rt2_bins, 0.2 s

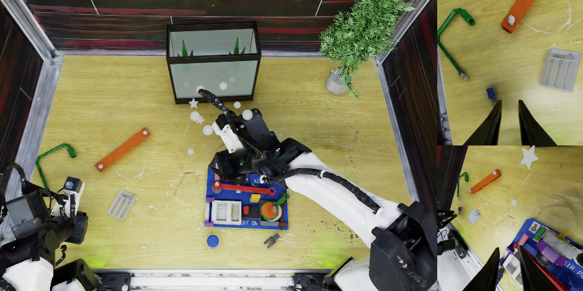R 283 -11 131, 20 58 -79, 47 -76 -45, 31. L 168 349 55, 46 4 -89, -18 -97 -13, 25. Camera 4 -5 857, 42 -1 -91, 0 -100 1

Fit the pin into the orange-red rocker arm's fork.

0 128 128 126 127 129 128 167 120 145 130 119 143 159 184
